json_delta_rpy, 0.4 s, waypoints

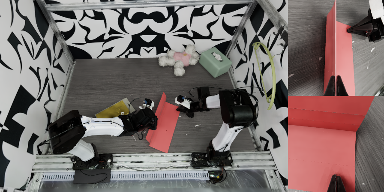R 294 -170 15, 21 74 -64, 97 -25 2, 0. L 195 -24 95, 48 -55 -68, -34 -84 43, 2. Camera -195 20 944, 54 2 -84, -1 -100 -3

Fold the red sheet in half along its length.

{"right": {"position": {"x": -6.1, "y": -1.1, "z": -5.7}, "rotation": {"roll": -1.5, "pitch": 2.1, "yaw": 0.0}}, "left": {"position": {"x": -15.9, "y": -26.1, "z": -16.8}, "rotation": {"roll": 23.9, "pitch": -7.3, "yaw": -0.6}, "grip": 0.00}}
